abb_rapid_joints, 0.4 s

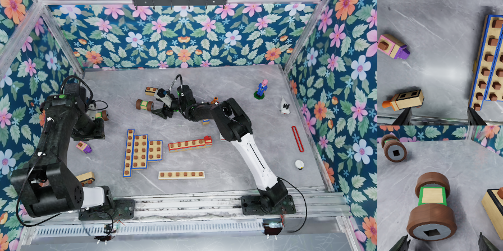R joints 34 151 103 28 -37 -17, 480 145 27, 27 91 -30, 96 -27 5, 72. L joints 9 76 67 -73 1 5, 235 345 165, 10 2 -99, 8 -100 -1, 54. Camera -148 10 877, 51 -2 -86, -3 -100 1
T_ROB_R: MoveAbsJ [33.6,151.2,102.6,28.1,-36.6,-17.4], vmax, fine, tool0;
T_ROB_R: g_MoveTo 72.1;
T_ROB_L: MoveAbsJ [9.4,75.8,66.8,-73.4,0.9,5.1], vmax, fine, tool0;
T_ROB_L: g_MoveTo 54.4;

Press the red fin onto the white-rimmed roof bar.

T_ROB_R: MoveAbsJ [28.7,140.3,94.1,23.8,-34.6,-16.3], vmax, fine, tool0;
T_ROB_R: g_MoveTo 72.4;
T_ROB_L: MoveAbsJ [-5.6,80.6,70.7,-70.8,-0.6,2.2], vmax, fine, tool0;
T_ROB_L: g_MoveTo 53.5;
